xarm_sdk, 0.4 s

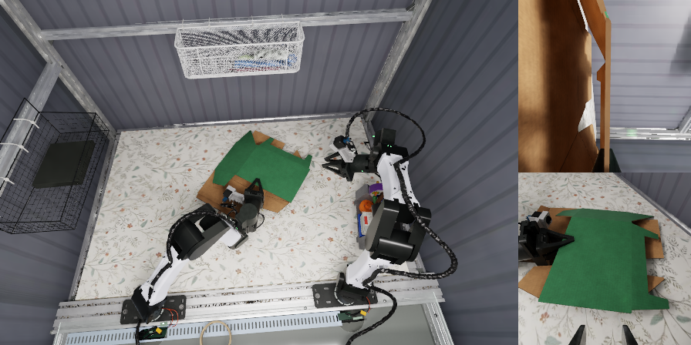R 384 -287 195, 40 77 -50, 88 -47 0, 26. L 408 -53 55, 97 -24 -2, 2 -2 100, 2. Camera -87 -37 962, 51 -2 -86, -7 -100 -1
right.set_servo_cartesian([383.6, -286.7, 194.5, -179.5, -60.2, 61.7])
right.set_gripper_position(236)
left.set_servo_cartesian([407.8, -52.9, 54.8, 91.4, -0.6, 76.3])
left.set_gripper_position(23)

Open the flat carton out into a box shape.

right.set_servo_cartesian([383.8, -286.8, 194.7, -179.5, -60.2, 61.7])
right.set_gripper_position(0)
left.set_servo_cartesian([414.1, -48.7, 88.7, 92.2, 1.9, 75.3])
left.set_gripper_position(0)
